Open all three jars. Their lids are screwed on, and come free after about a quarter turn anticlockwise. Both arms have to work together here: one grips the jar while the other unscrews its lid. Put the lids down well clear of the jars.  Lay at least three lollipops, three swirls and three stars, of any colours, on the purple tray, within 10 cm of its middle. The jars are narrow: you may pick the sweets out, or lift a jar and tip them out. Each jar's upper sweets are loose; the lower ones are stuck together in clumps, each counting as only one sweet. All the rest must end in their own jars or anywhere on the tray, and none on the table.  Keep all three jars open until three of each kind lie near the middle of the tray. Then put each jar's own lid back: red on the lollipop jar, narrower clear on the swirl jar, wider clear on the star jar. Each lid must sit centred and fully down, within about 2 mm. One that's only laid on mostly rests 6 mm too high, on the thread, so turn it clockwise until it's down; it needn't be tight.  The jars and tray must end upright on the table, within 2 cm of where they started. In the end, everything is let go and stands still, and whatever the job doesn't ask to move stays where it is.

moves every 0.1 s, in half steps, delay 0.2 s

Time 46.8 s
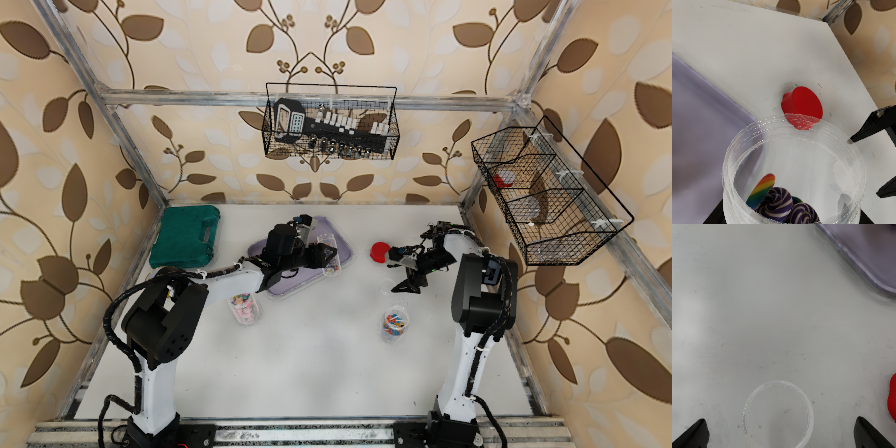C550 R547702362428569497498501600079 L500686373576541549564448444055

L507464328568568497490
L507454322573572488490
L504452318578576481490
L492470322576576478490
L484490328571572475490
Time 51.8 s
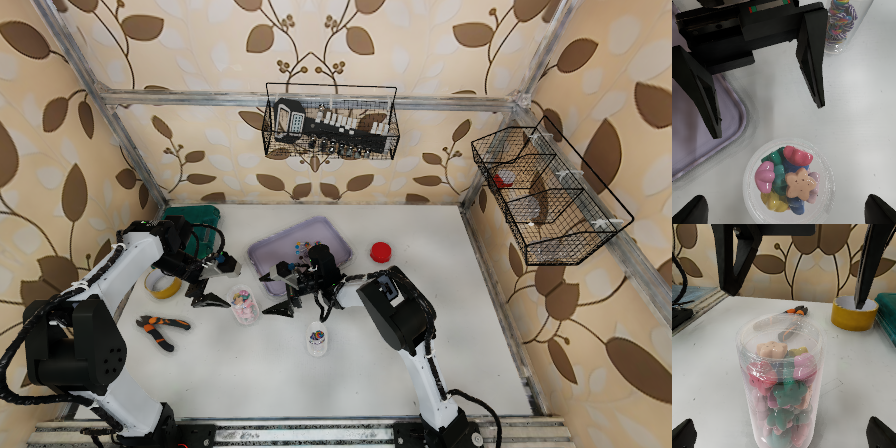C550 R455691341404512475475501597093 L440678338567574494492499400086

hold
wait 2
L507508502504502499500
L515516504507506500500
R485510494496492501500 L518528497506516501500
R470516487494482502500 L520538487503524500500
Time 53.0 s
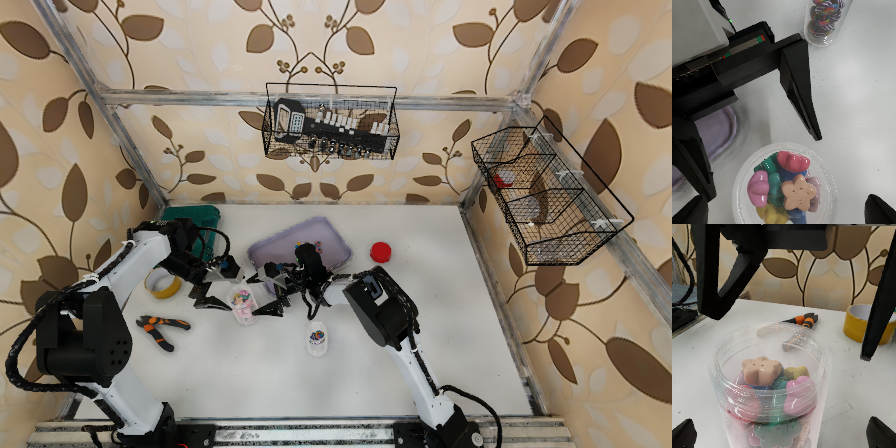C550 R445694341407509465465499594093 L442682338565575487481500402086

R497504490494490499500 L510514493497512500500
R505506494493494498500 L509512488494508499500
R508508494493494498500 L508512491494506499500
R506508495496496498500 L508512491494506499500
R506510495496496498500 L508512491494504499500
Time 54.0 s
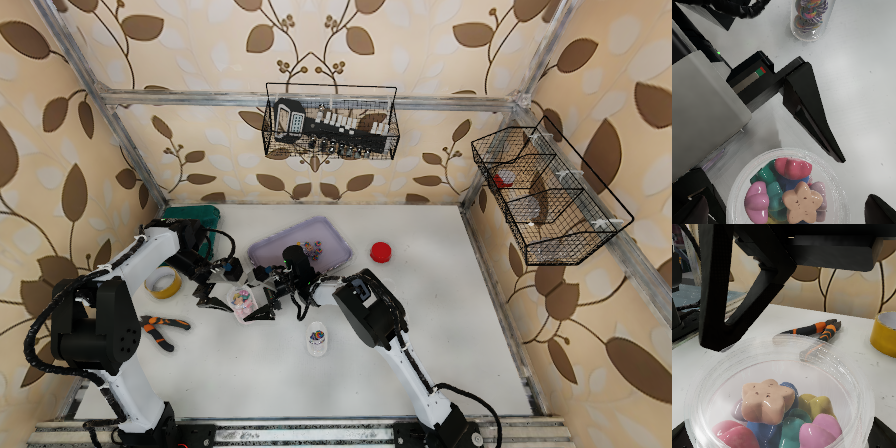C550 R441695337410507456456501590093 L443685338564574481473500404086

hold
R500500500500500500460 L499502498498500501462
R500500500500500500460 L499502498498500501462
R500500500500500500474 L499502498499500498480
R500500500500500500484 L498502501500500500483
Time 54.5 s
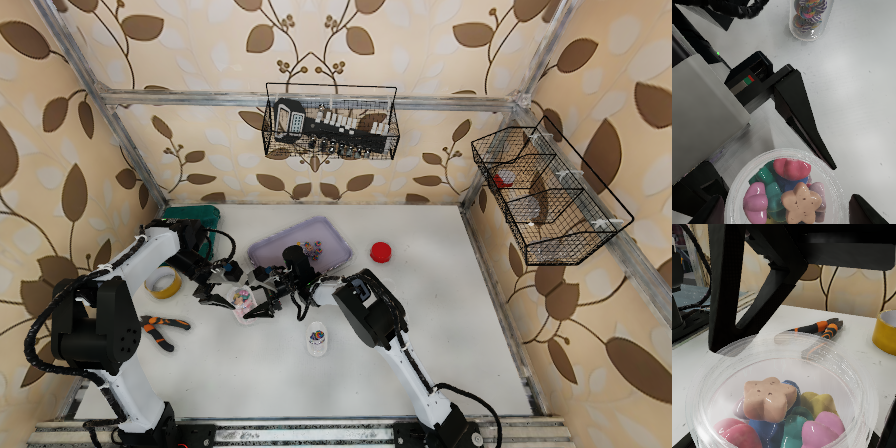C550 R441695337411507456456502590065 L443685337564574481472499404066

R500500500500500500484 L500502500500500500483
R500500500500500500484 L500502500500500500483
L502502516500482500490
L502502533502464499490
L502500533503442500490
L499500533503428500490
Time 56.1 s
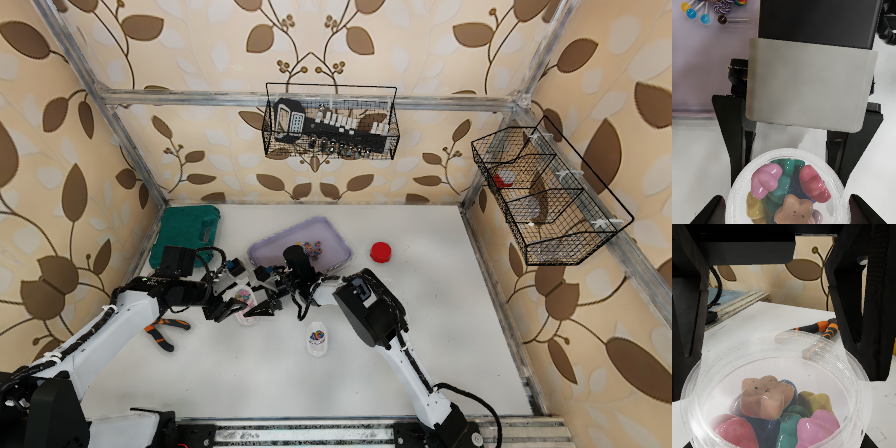C550 R441695337411507455455502589065 L443685338555575536557498418066

L473498510503410500490
L475500506503418500490
L474498505502426499490
L474496502502430499490
L482492496500448500490
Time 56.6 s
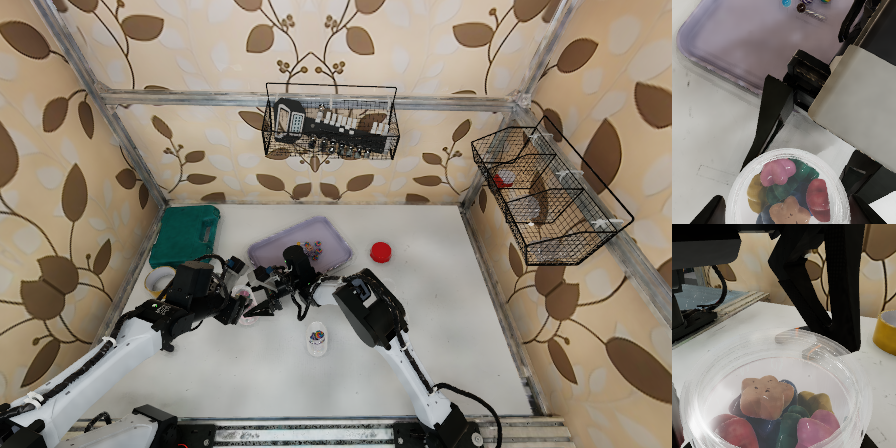C550 R441695337411507455455502589065 L443685338529577557589500455066

L492488489498466501490
L494472495502478499490
L497458502506486498490
L498462504508492497490
L500468503506494495490
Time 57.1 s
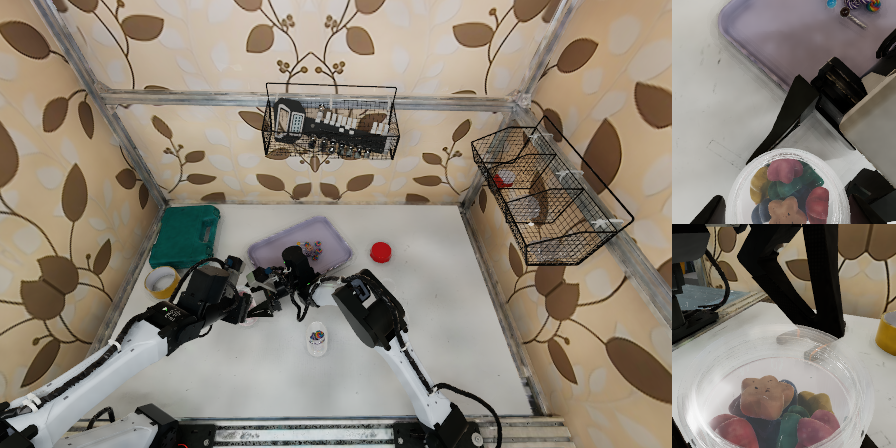C550 R441695336411507455455502589065 L442684338516578561596501473066

L500472503506496495490
L501474504506496495490
L501474504508496497490
L501476504509496496490
L500476503508496497490
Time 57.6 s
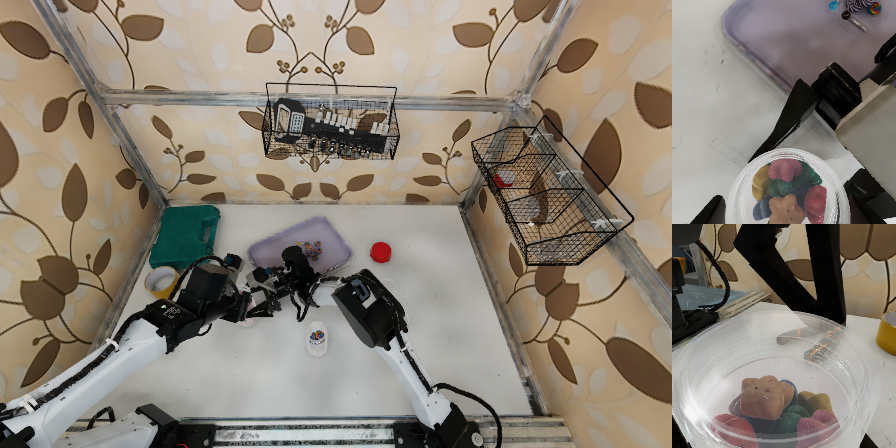C550 R441695336411507455455502589065 L442683338516578561597501474066

L500480503508498497490
L500486507506498498490
L504490512506498498490
L504490512506498498490
R499500496 L504492512506500498490
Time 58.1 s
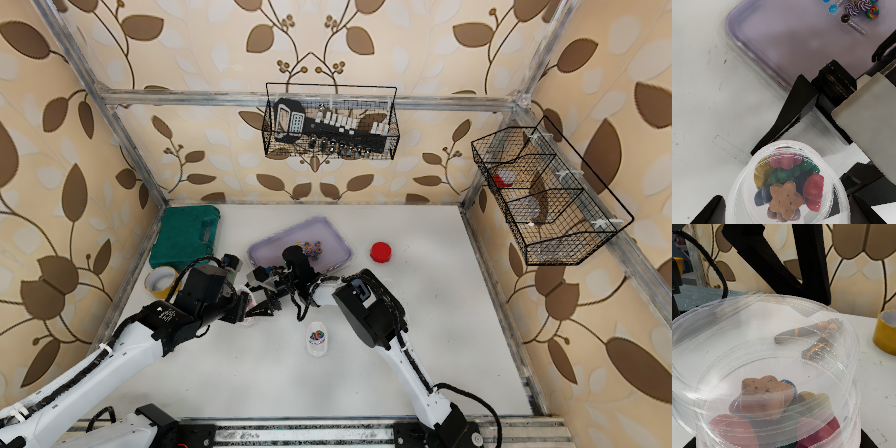C550 R441695337411507456456502590065 L442681337516577562597500475066

R499500496 L506492511
R499498496 L504492509
R499500496 L503494508
R499498496 L502496506
R499498496
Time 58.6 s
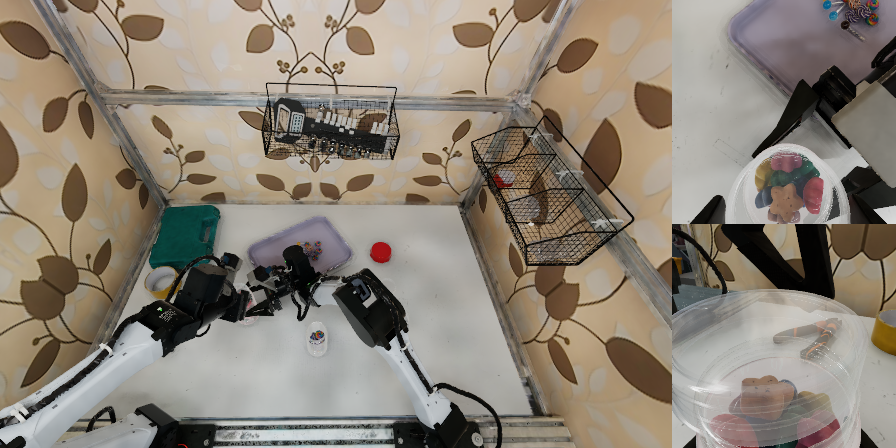C550 R441695337410507456456502590065 L442680338516576563597500476066

R499500496
R499500496
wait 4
L476504478493484500490
L452504456487466502490
L472492426490452497490
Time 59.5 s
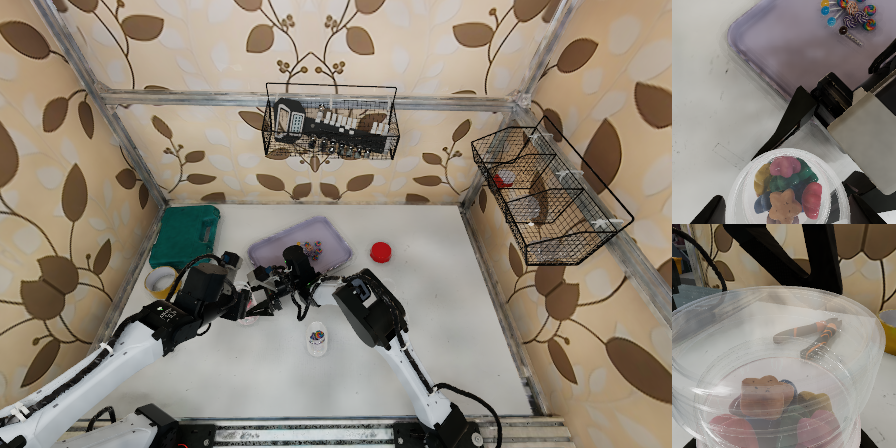C550 R441695337410507456456502590065 L442680338516575564597500476066

L503478403496444491490
R501500502494502495490 L535494397499442488490
R502500503487502490490 L533516403497436490490
R510484520470514477490 L517556415496430495490
R519468536453526463490 L505580424498428501490
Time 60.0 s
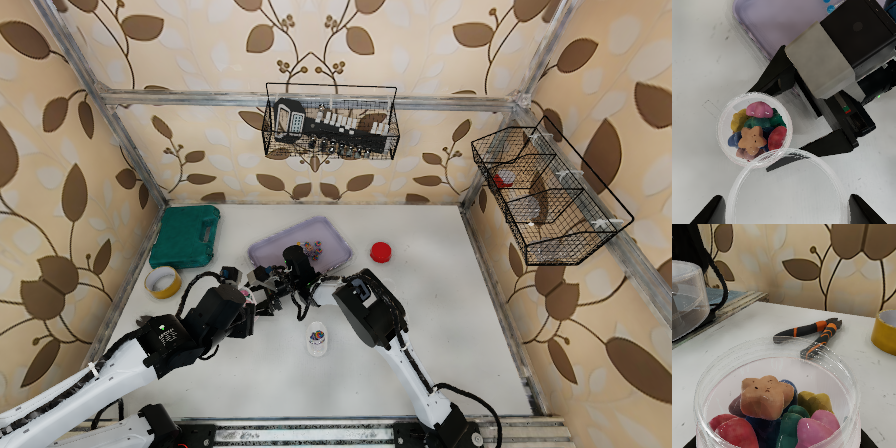C550 R441695337410507456456502590065 L449677324509576564600494493066

R539456559440542453490 L499598428505428506490
R557446577436554451490 L499606428510432507490
R575452584440564450490 L503608438515448506490
R584456582447568452490 L511602447517462502490
R587464570448570454490 L495580469517474502490
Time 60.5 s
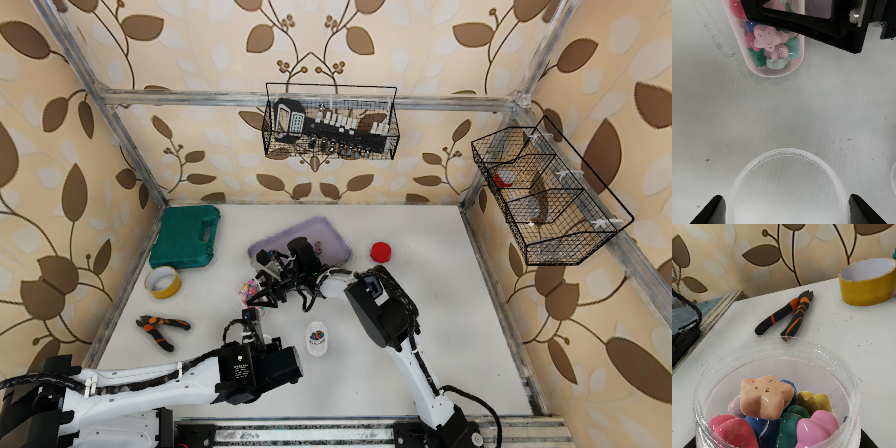C550 R446693346406521472481537591065 L460695307488579560597497523066

R591470562448572454490 L479564486512482503490
R568472541444564462490 L460544497509488508490
R545468524441556471490 L451534501508492514490
R511478512442548483490 L453522500506496518490
R488482511447542489490 L454512502506496518490
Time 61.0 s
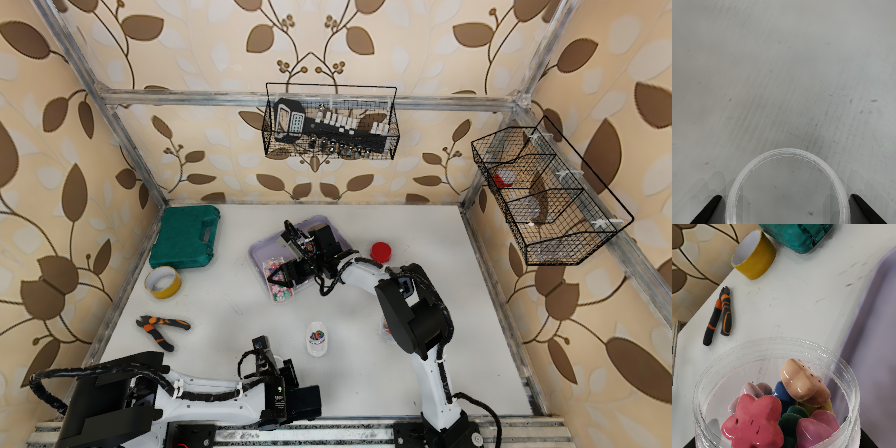C550 R463692358412548501535563569065 L465710301483577562594494534066

R477490510447542492490 L457506502505498516525
R472506506443544490490 L458506501505498516525
R469514508438546494490 L445480493501496524518
R465512513436548498490 L435454486498494531500
R463506520429556505490 L452442486498496524500
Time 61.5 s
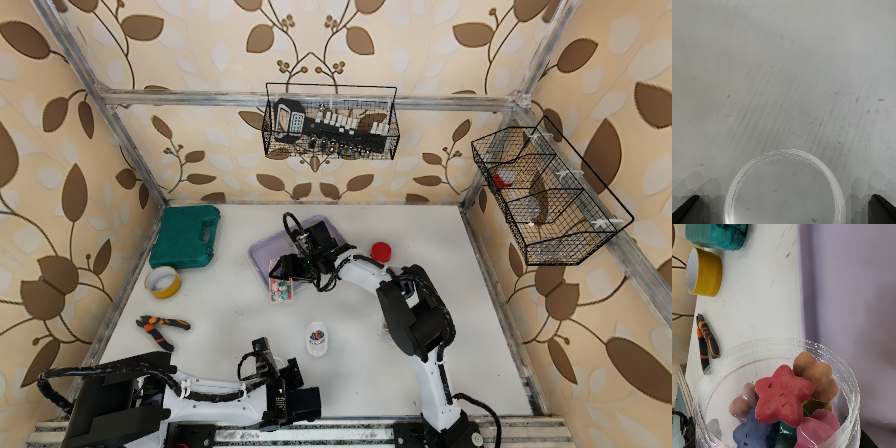C550 R464695359421561505560575528065 L464712301483576562594493535089

R459498525421564511490 L483434490502500509500
R463498527430560513490 L488450491
R468500527440550513490 L481470492500500507500
R473490520476522511490 L474484495501498512500
R475476516506498511490 L475488496500498510500
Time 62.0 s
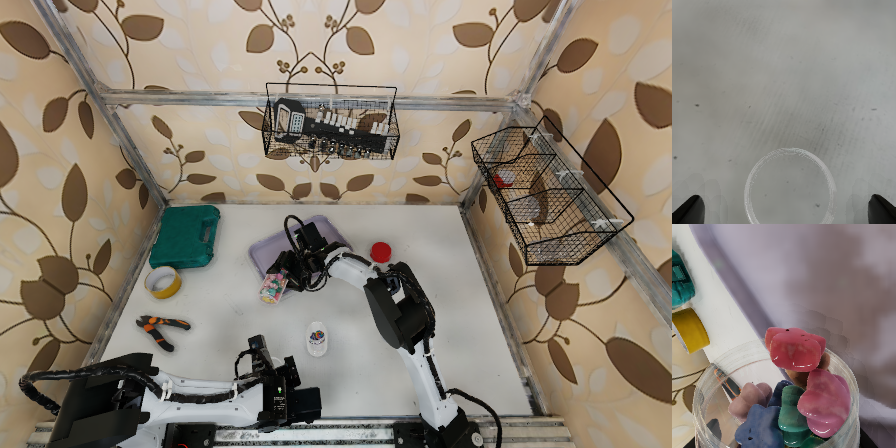C550 R460703362425566504561571466065 L463704300479576562593496536089

R481462504540470510490 L478488497500500510500
R486452498564450509490 L480488497500500510500
R490446493569448509490 L483490498500500507500
R496442488565452507490 L489490498
R499442488556460508490 L493494500
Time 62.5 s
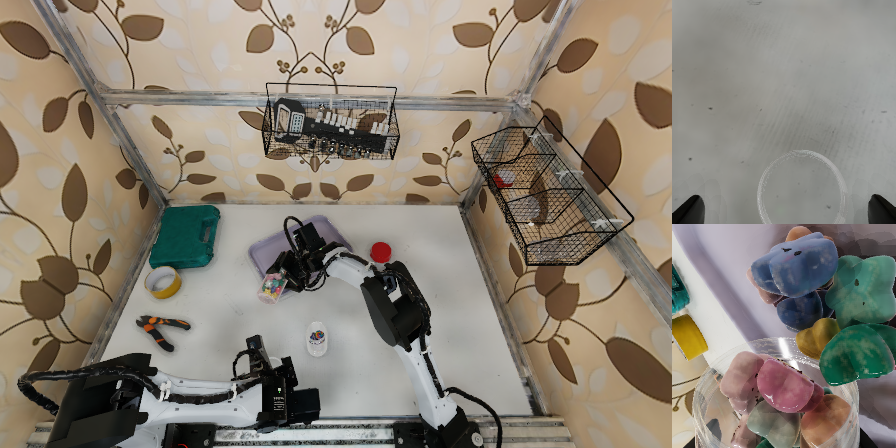C550 R460704362425566503564573476065 L461704299476575561593500536089

R497440492550464510490 L496496501
R493442498538474511490
R490444503530482513490
R488446504522488513490
R488448504518490514490
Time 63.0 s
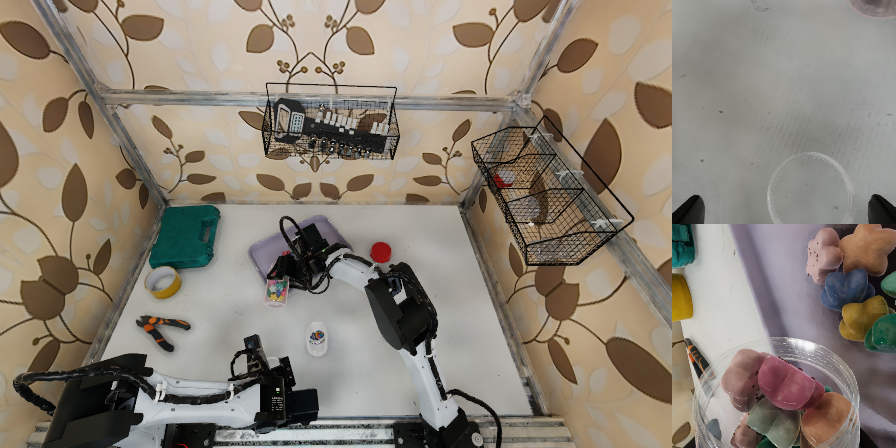C550 R462702359425566503566574507065 L460703299475575561593501536089

R486448505517492512490
R486448505515494514490
R486450505512494513490
R486460505511496512490
R490474503506496508490
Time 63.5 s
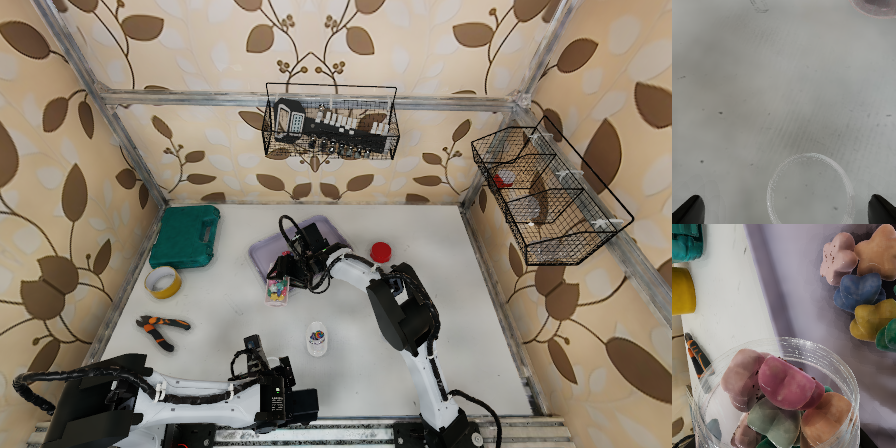C550 R462699359424565504565575512065 L460702299475575562593501536089

R493492500
R496502498
hold
hold
hold
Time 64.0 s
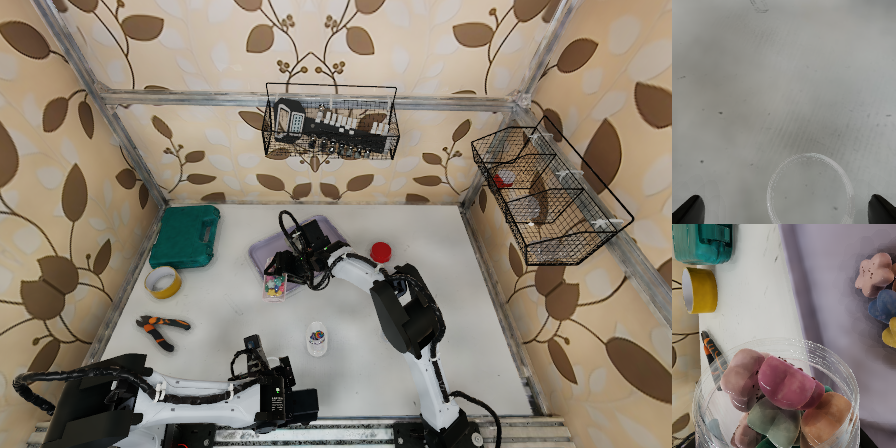C550 R460695360422562505562577516065 L460702299475575562593501536089

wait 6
L516508505500506500500
L531516512500514497500
R498494501516488505490 L532522513502522499500
R498486501533476511490 L527528512501526502500
R506470495555462517490 L520526510501528504500
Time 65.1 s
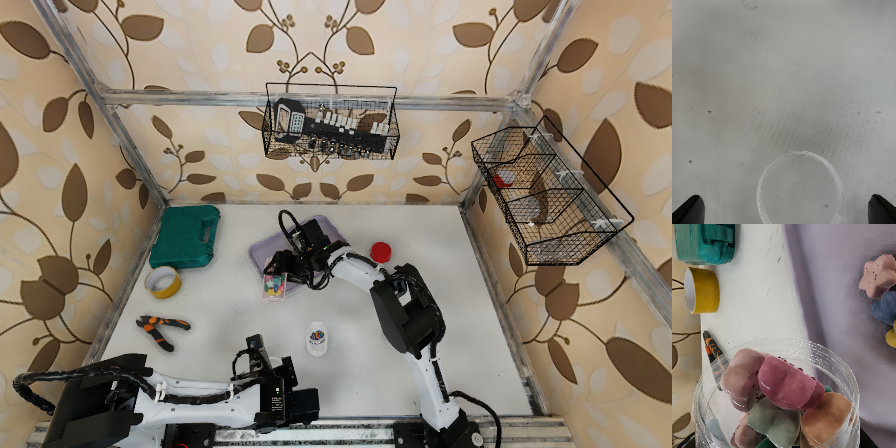C550 R460695360421561505561577516065 L462703300479575563594499533089

R517458490567454520490 L520520507500530503500
R522436493582450523490 L520514507500530500500
R522404509598450532490 L519508506502530499500
R509404508604450540490 L519506506500530497500
R496422495601448539490 L519506506502530499500
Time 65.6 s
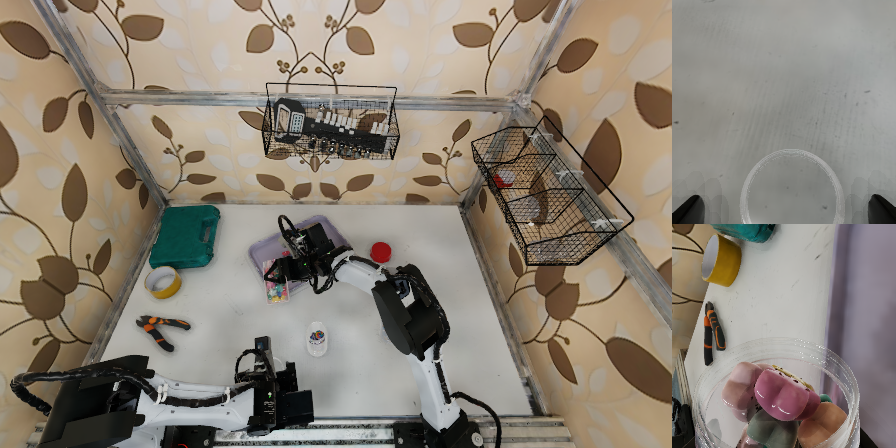C550 R461692358415553503547572552065 L463708301488575565599501517089

R473448460591440542490 L519506506502530499500
R459462431581434545490 L521506504500530497500
R444482412570428550490 L518506504500530497500
R432506399559422553490 L520506503500530497500
R428536404550426547490 L520506503498530497500
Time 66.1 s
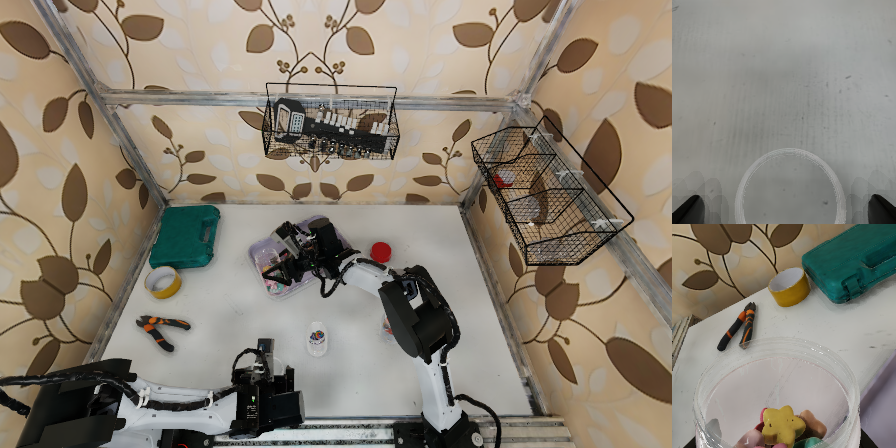C550 R456678354404526492502534594065 L464710301501574567600502497089

R432540419546434545490 L521506502498528497500
R448536444537452537490 L521506502496528495500
R463532463530468530490 L523508500496530495500
R484536482519482518490 L523508500495530496500
R497544492511492512490 L524506499496530495500
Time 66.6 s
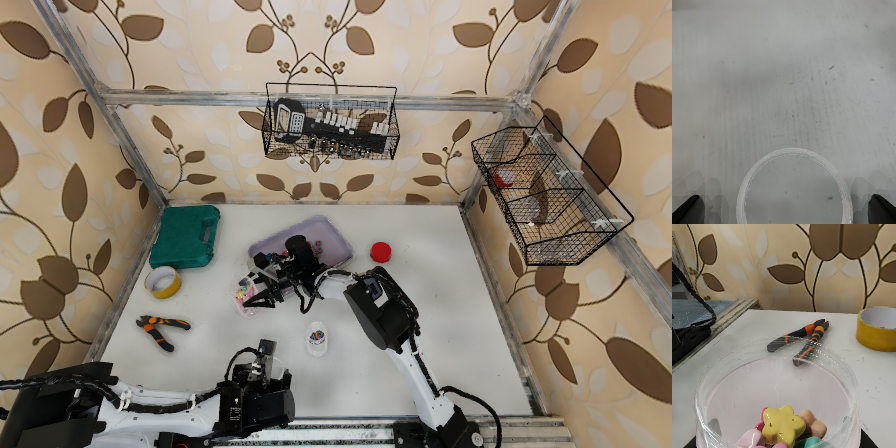C550 R442687339409510461461509592065 L463711301510574567598503482089

R504548499505498504490 L520504500495524494500
R506548501502500499490 L511506502495518494500
R506538501 L513502500495512494500
R506530501 L517502500495508494500
R506524501 L520500500497506492500
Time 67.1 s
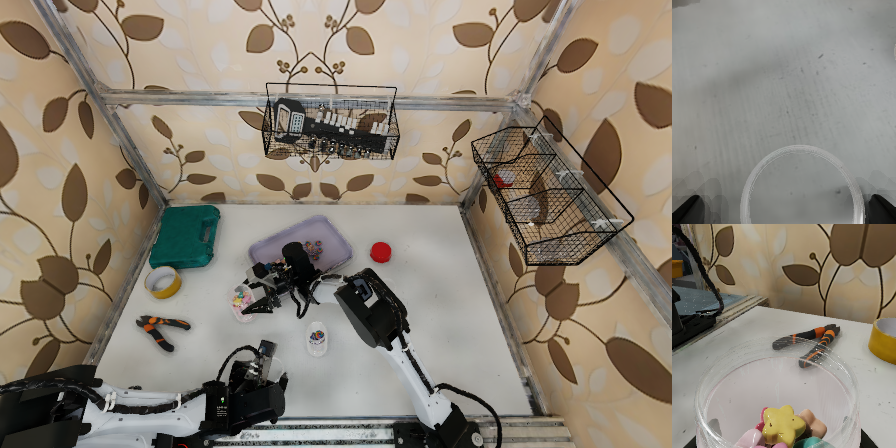C550 R441693338411507456456501590065 L462712301517575564595504470089

R504524502 L518500501497504492500
R504524502 L516500501497502492500
R504524502 L516500501497502492500
R504520502 L513500500496502495500
R504514502 L510500500
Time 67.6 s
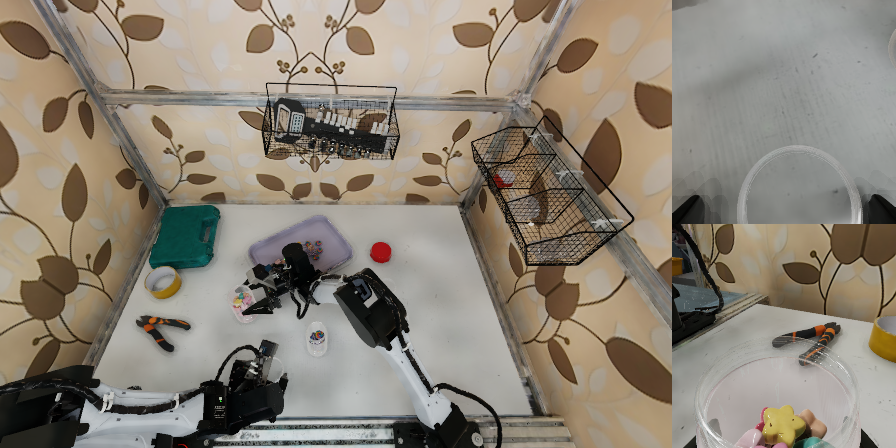C550 R441694338411507456456500590065 L463712301520575563594503467089

R504508502 L504500499
R503506500 L504500499
R503506500
R502506499
R502506499
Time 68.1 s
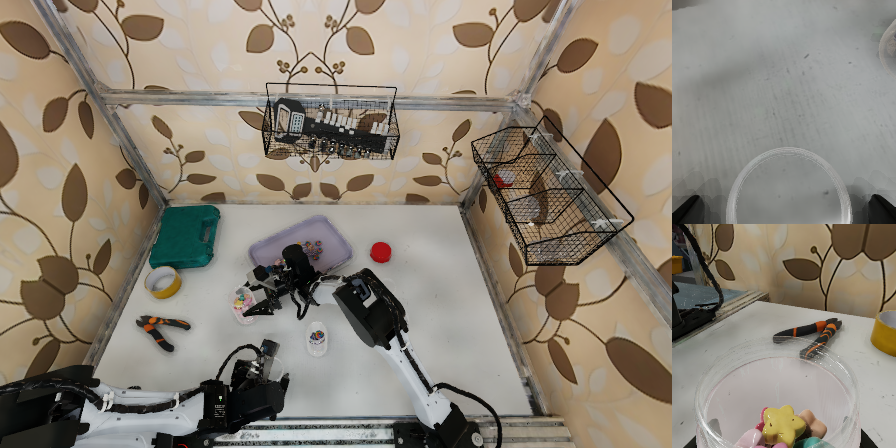C550 R441695338411508456456501590065 L464712301521575562594501466089

R502506499
R502506499 L504496502
R502506499 L503496500
R502504499 L503496500
R502504499
R502504499
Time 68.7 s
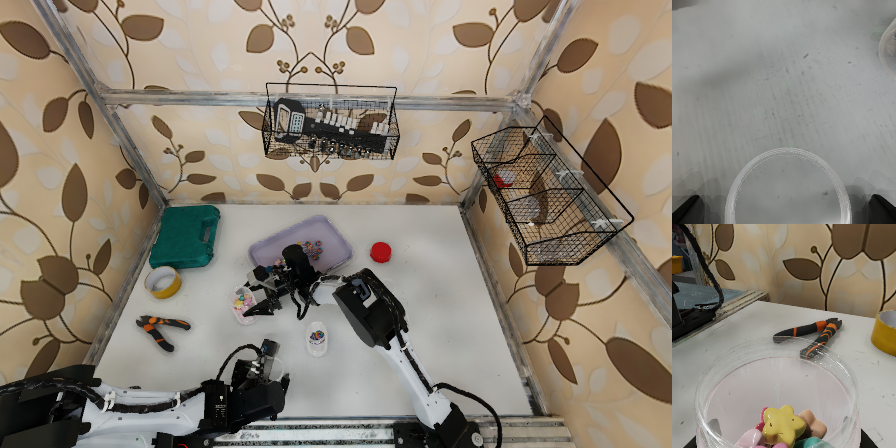C550 R441695337411508456456501590065 L464712301521576562594501466089

R502504499
R502504499
R502504499
R502504499 L498500501500500500460
L498500501500500500460
L500500500502500499478
L500500500502500499482
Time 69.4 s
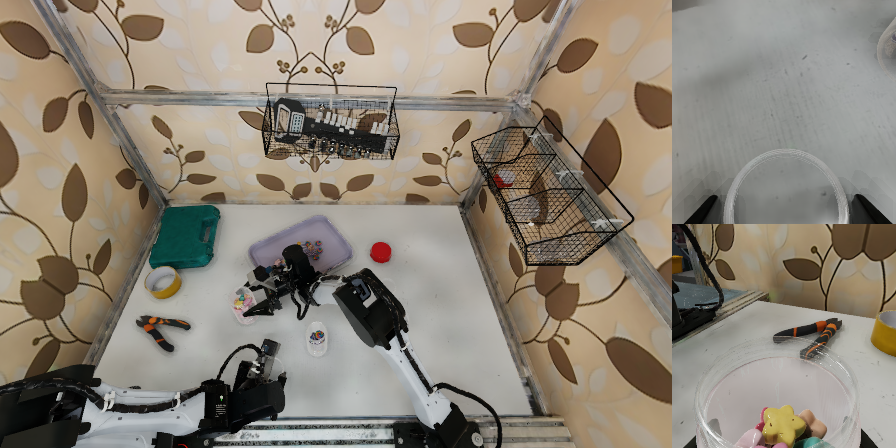C550 R441695337411508456455500590065 L465712301521576562594501466069

L500500500500500500482
L498500501500500500482
L483494490495506514490
L467486482490512527490
L450456500485520524490
L439434518479524516490
